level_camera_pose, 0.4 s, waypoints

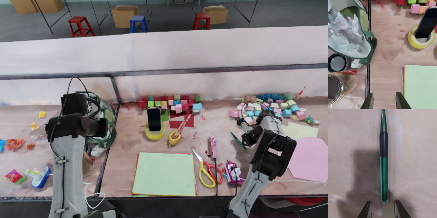R 445 811 462, -7 99 13, 91 1 42, 30. L -267 533 380, -1 83 56, 100 1 1, 30. Camera 860, -2 74 67, 100 2 0
R611703366493599513591501542030 L433633345499583556600501501030

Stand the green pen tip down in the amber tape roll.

R611704365493599513591501542030 L433632345497582557600503501030
